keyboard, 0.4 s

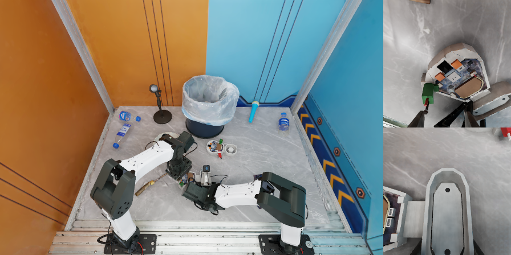R 53 868 365, 1 72 70, 100 0 -1, 42. L -51 805 377, 15 99 -4, 67 -7 74, 40. Camera 882, -1 77 63, 100 1 0

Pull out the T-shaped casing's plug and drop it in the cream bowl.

R> x42 L> r1 w2 x1
